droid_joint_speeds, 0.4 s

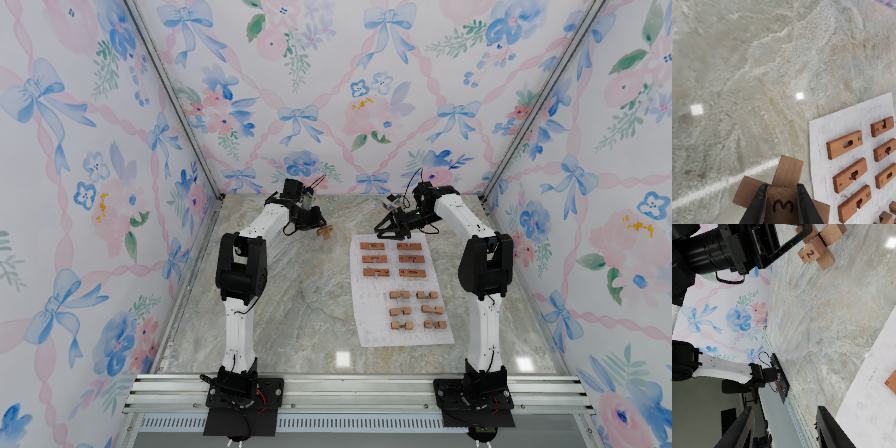R joints 10 130 117 -75 -69 -3, 413 -71 181, -16 92 -37, 15 -34 -93, 40. L joints -11 125 103 -35 29 -17, 513 117 101, 36 -57 -74, -18 -82 55, 18. Camera -123 67 879, 63 0 -78, 0 -100 1

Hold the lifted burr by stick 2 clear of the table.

[0.00, 0.00, -0.01, 0.00, 0.01, -0.01, 0.56, -0.21, -0.51, -0.91, 0.88, 0.05, 0.36, 0.95]
